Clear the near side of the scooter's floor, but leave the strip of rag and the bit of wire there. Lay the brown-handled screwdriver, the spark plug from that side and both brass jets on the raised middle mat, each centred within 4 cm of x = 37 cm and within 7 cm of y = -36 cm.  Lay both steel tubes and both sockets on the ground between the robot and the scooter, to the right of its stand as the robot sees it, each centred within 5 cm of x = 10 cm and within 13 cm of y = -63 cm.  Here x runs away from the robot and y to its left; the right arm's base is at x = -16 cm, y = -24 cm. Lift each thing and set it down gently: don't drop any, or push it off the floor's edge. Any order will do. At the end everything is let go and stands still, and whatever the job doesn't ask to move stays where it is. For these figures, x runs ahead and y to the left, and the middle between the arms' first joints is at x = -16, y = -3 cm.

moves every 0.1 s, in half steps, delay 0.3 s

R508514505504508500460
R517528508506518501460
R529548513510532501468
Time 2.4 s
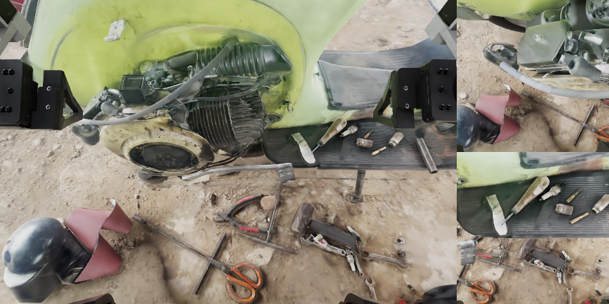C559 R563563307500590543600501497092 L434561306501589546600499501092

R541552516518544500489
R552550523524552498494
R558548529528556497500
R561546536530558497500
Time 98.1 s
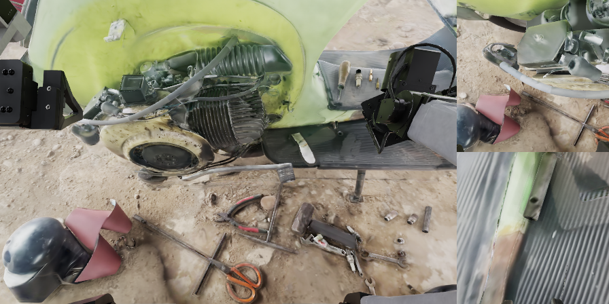C559 R590607340549572550532538413028 L434561306501589546600499501092

R537494495496516496500
R539500487494514495500
R541502488495512493500
R539502489495510493500
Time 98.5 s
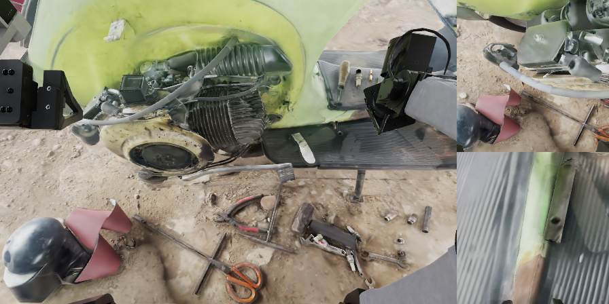C559 R593607348550573547526540412028 L434561306501589546600499501092

R535498491497508494500
R535494495499506494500
R534490497499506494500
R532490501501504494500
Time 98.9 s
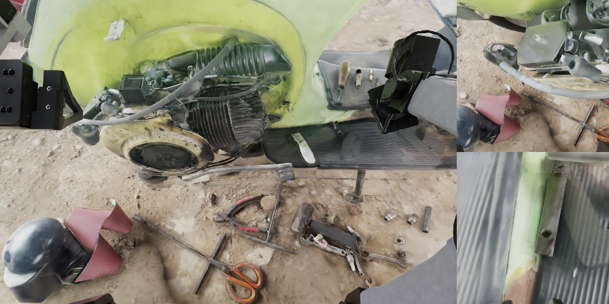C559 R597610347551574545523538410028 L434561306501589546600499501092

R524488502501502494500
R518488500501502494500
R514486501501502494500
R514484501501502494500
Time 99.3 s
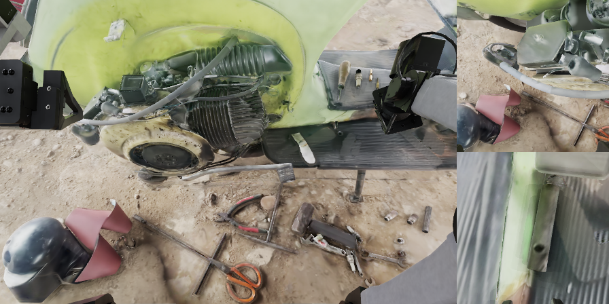C559 R600611347552574543521537410028 L434561306501589546600499501092

R514484501501502494500
R512486499
R512488497
R510492495
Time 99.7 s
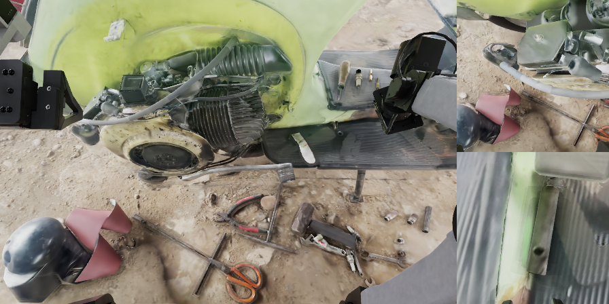C559 R600611348552574543521537410028 L434561306501589546600499501092

R509492495
R506492497
R504492496
R504494498
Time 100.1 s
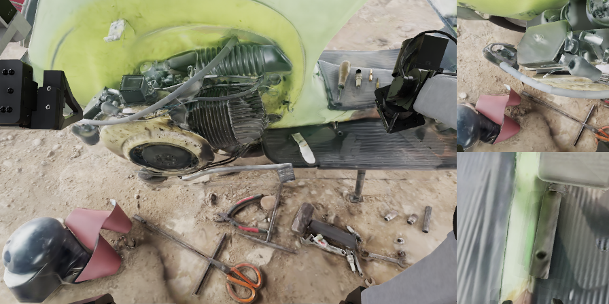C559 R601610348552574543522537410028 L434561306501589546600499501092

R502496498
R500496498
hold
hold
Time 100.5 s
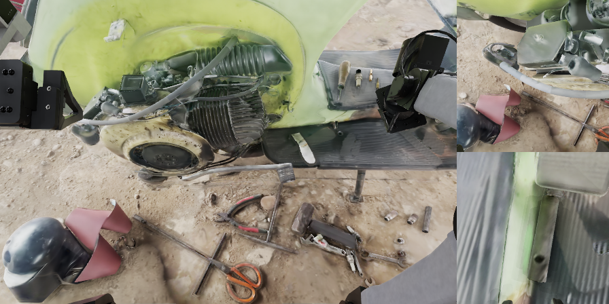C559 R602610348554573542521537409028 L434561306501589546600499501092

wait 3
R512510503502496500500
R520520506502492500500
R523524508502492500500
R517536512500490504500
R505546512497490506500
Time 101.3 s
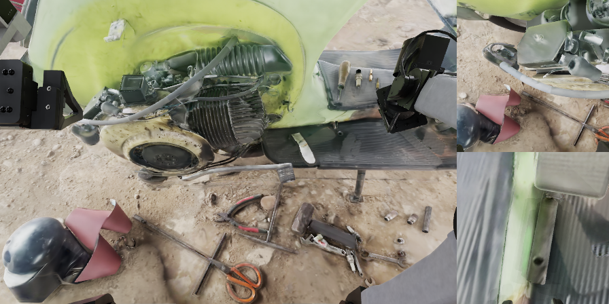C559 R603609347555572542522537409028 L434561306501589546600499501092

R501552514495490508500
R501550512497492508500
R501544512497492508500
R501540514499492508500
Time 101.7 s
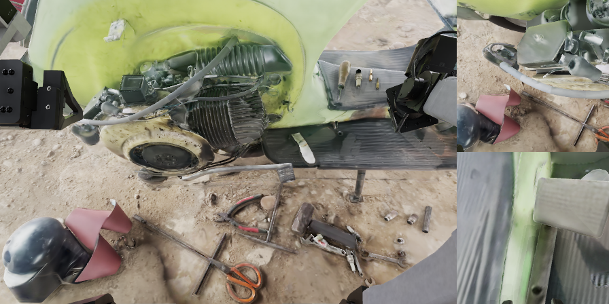C559 R608609348556570543523537410028 L434561306501589546600499501092

R501540514499492508500
R499536516499492506500
R497532516499494506500
R493528515501494506500
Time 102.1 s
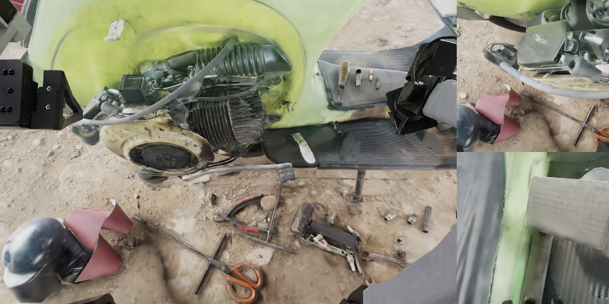C559 R610612348556571543523536410028 L434561306501589546600499501092

R493524513501494506500
R491522513501494506500
R491522511501494506500
R491524511501494506500
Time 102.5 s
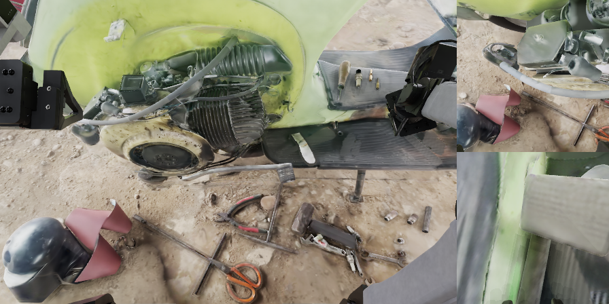C559 R611613349556571543523536410028 L434561306501589546600499501092

R491522509499494506500
R493518505499496506500
R496510502
R494506501
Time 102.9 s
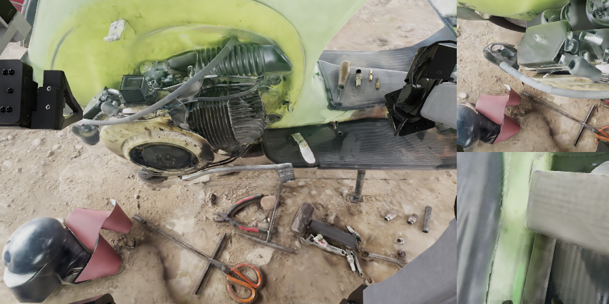C559 R610614350555571544524537410028 L434561306501589546600499501092

R496504502
R496504502
R496504502
R496504502
R496504502
R496504502
R496504502
R496504502
R498502502
R498502500
hold
R500500500500500500479
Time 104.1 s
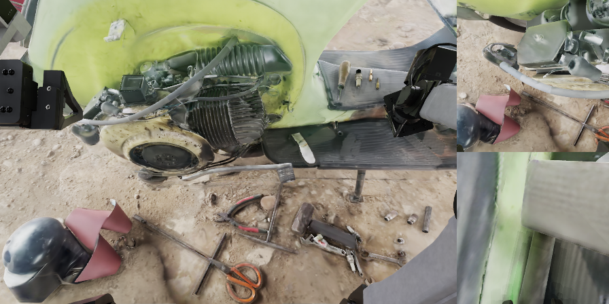C559 R610616350553572544524537410027 L434561306501589546600499501092

R500500500500500500479
R501504494496500500488
R501504494496500498488
R501504494496500498488
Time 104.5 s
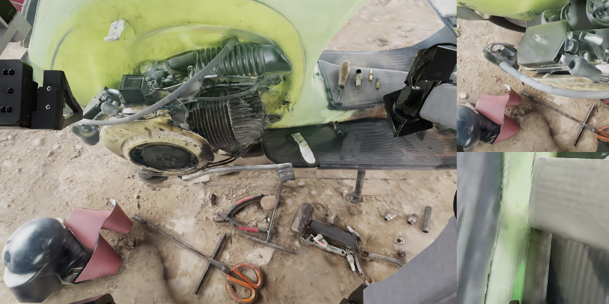C559 R610616351552572545524538411019 L434561306501589546600499501092

R501504494
R503504494
R503504494
R503502494
R501504494
R500504496
R501504494
R482484496
R464466497
R450452475504500500490
R436440456510498503490
R442438453514498503490
R464438436518500502490
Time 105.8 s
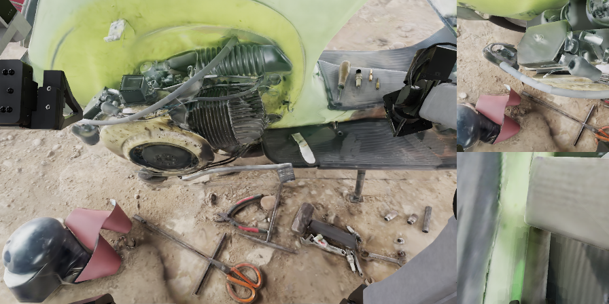C559 R609616350553572544524538410019 L434561306501589546600499501092

R485446420520502500490
R491458421518504498490
R511454421521502494490
R525448426521500490490
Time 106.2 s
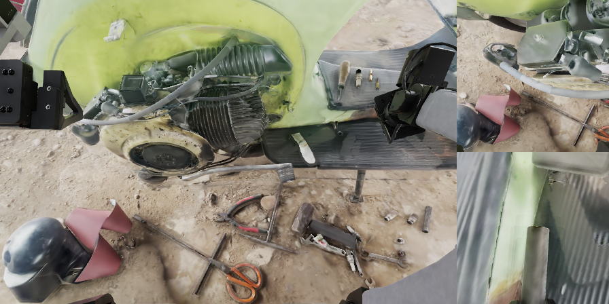C559 R599612344547573550527542413018 L434561306501589546600499501092

R530450416519498488490
R523452440517498487490
R529456444512492483490
R537464441508488483490
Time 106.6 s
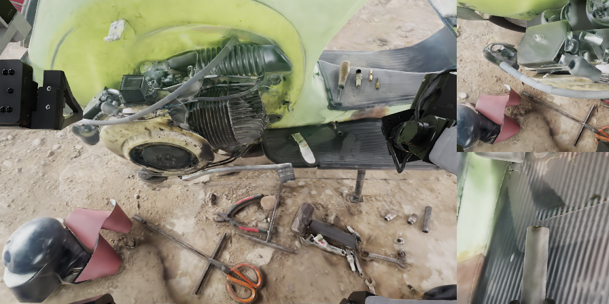C559 R599611330545572553526546415018 L434561306501589546600499501092

R549470424504488480490
R540466439504490480490
R539470449502486478490
R545476450498482478490
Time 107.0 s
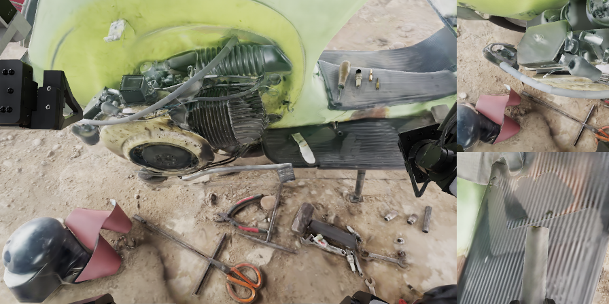C559 R604610320545570555529547417018 L434561306501589546600499501092

R556484437496480478490
R547480448498484478490
R544490462496480478490
R547502472494478477490
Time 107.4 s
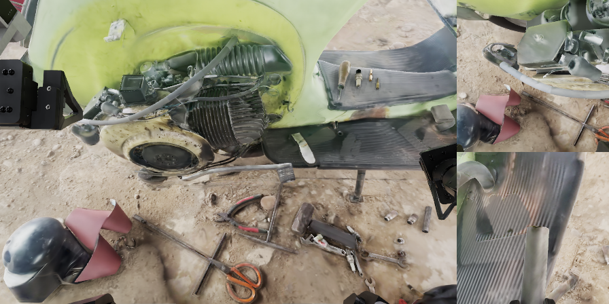C559 R611610310545570556534544417018 L434561306501589546600499501092

R559516469492476477490
R551518472492482481490
R550522484492480479490
R555522493492480477490
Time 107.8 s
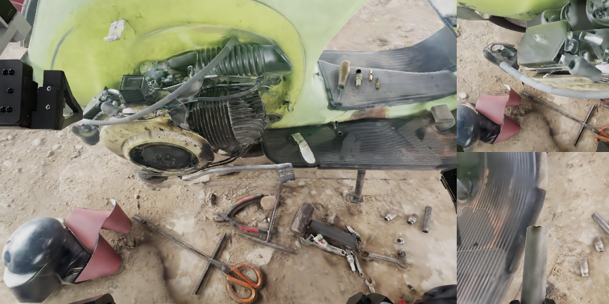C559 R619613303545570556542539418018 L434561306501589546600499501092

R569532492490480477490
R563516494494484477490
R570504504496484474490
R577500511497482472490
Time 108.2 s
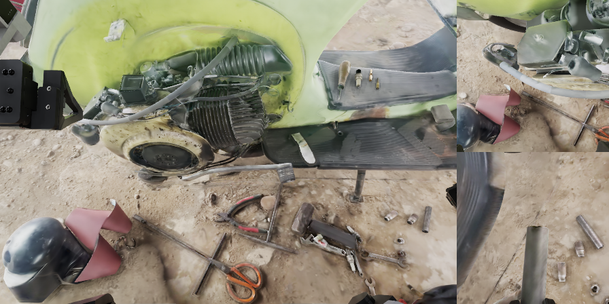C559 R626623299541573554549532419018 L434561306501589546600499501092

R585516510494482473490
R570510504496486478490
R566514504494486477490
R570516506494486477490
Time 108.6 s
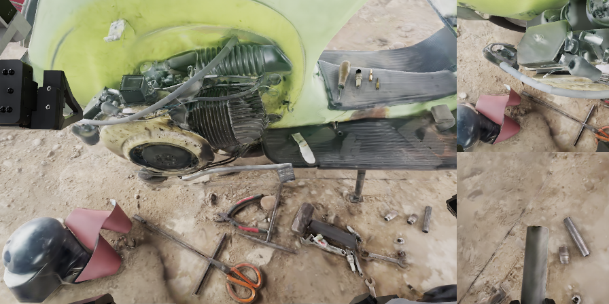C559 R633632298539575553556526422018 L434561306501589546600499501092

R582528507494484475490
R568520502496488480490
R564522502494488479490
R566524506494488479490
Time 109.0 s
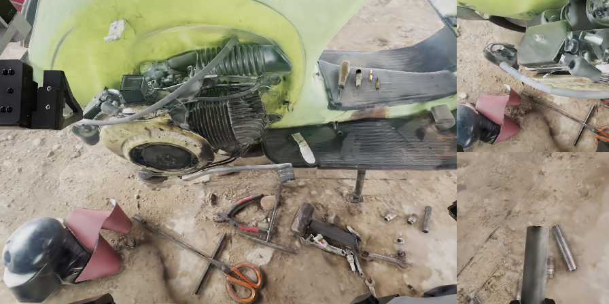C559 R641640298538576552563521425018 L434561306501589546600499501092

R576534509492486479490
R562526502493490483490
R558530499493490483490
R560532501493490483490
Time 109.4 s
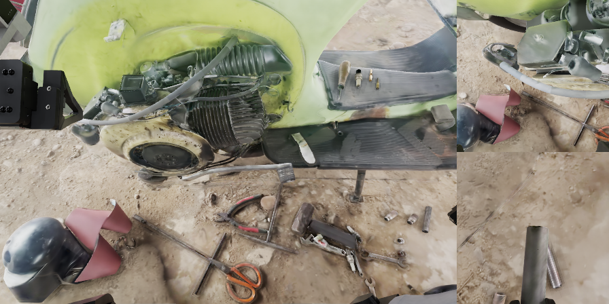C559 R648650298537577551568515428018 L434561306501589546600499501092

R568546504493488483490
R556534501495492486490
R550538500495492488490
R548540502495492486490
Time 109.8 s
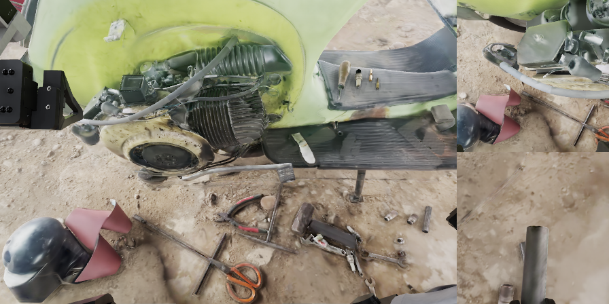C559 R655659298537578550572510431018 L434561306501589546600499501092

R552546505495492486490
R538530499497496488490
R532520499499498490490
R532512499499498490490
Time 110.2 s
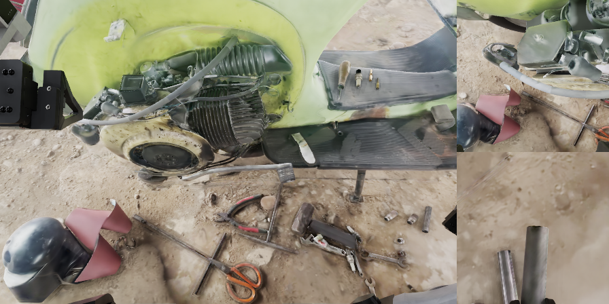C559 R660670299536579549575506434018 L434561306501589546600499501092

R536504501501500488490
R528506499501500490490
R522508498501500492490
R524504498501500492490
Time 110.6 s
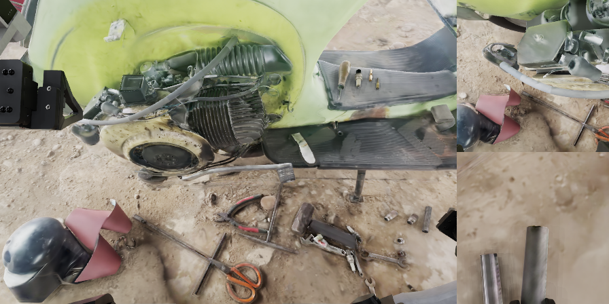C559 R662677299536580549577504436018 L434561306501589546600499501092

R524502498501502492490
R522500498501502492490
R524500500501502492490
R522498500501502492490
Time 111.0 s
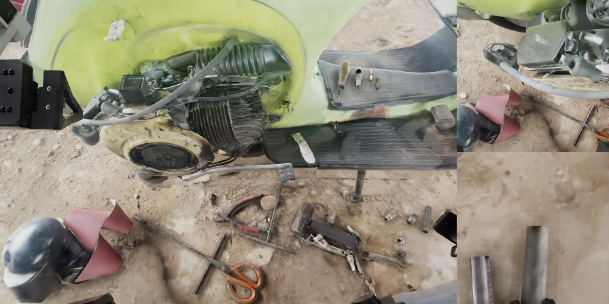C559 R662681299536580548577504436018 L434561306501589546600499501092

R522498500501502492490
R520498500501502492490
R520502500501502492490
R518500500501502494490
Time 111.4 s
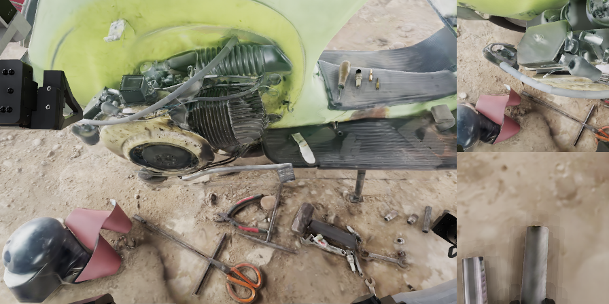C559 R663683299536580548577504436018 L434561306501589546600499501092

R516498497
R512498495
R510498495
R510500495
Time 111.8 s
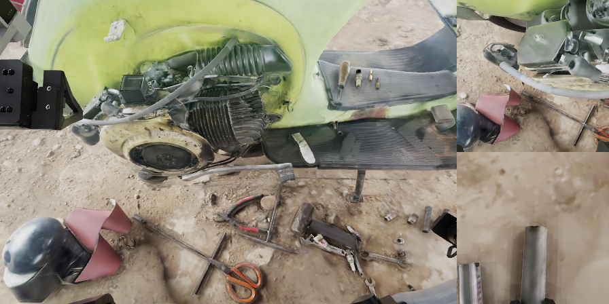C559 R664683300537578549577503437018 L434561306501589546600499501092

R511500493
R510500495
R509500493
R507500493
R505500492
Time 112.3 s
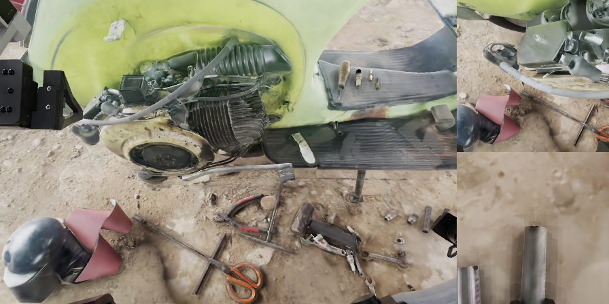C559 R664683300538578550577503437018 L434561306501589546600499501092

R505500494
R505500494
R502500496
R502498496498502498516
R502498496498502498516
R500498498500500500513
hold
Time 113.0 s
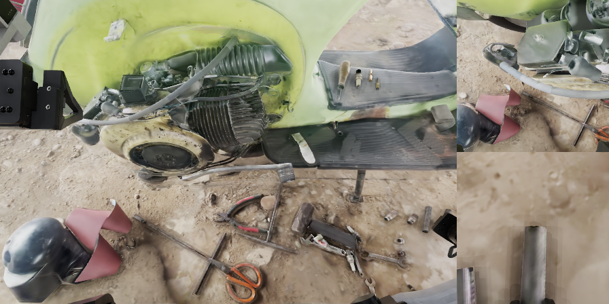C559 R665683300539578549577502436019 L434561306501589546600499501092

R496472504
R498444504
R480406498
R461366490
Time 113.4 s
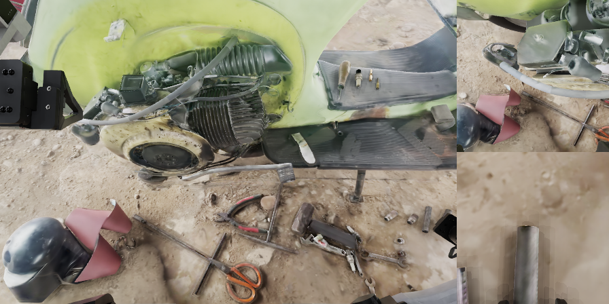C559 R666683299540578548576501435033 L434561306501589546600499501092

R441346481
R428350475
R405378465
R387402460
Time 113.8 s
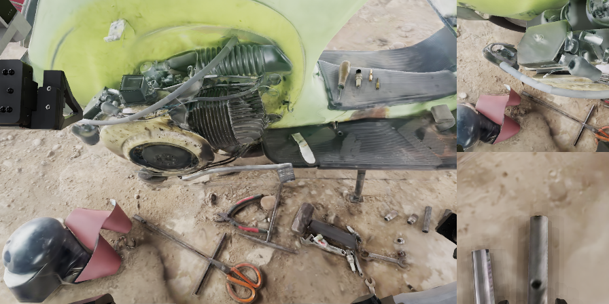C559 R661674297538579548576502435033 L434561306501589546600499501092

R397422463
R414430470
R449450483
R471468491
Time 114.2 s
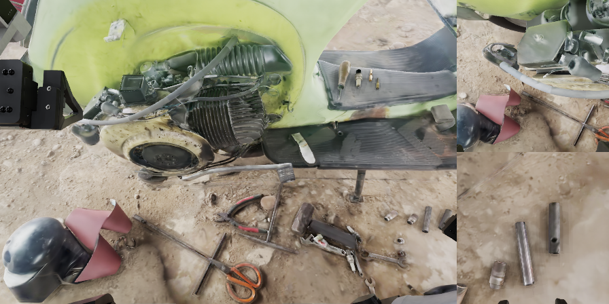C559 R647656292539578548576502435033 L434561306501589546600499501092

R482482496
R482488496
R482488498
R482488498
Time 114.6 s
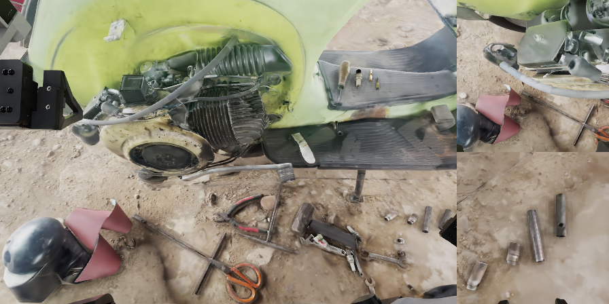C559 R641650289540578549576501435033 L434561306501589546600499501092

R486488499
R492488501
R496494502
R496500502
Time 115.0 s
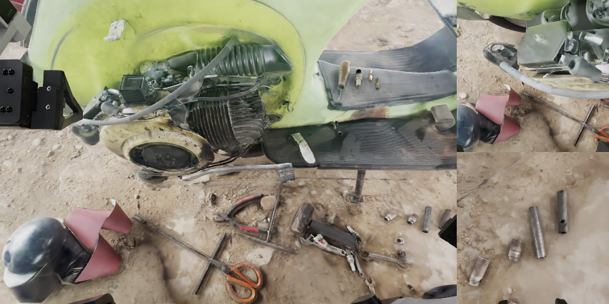C559 R640650288540578548576501435033 L434561306501589546600499501092

R496502502
R498500502
R498500504
hold
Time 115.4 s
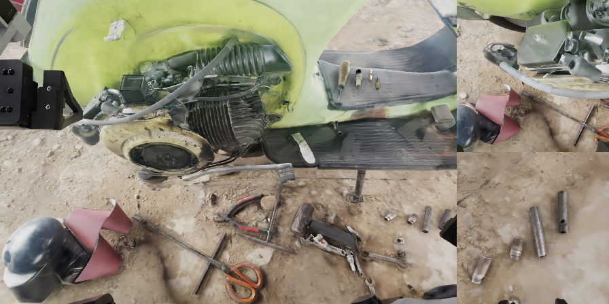C559 R639648288540578548576501435033 L434561306501589546600499501092

hold
hold
hold
hold
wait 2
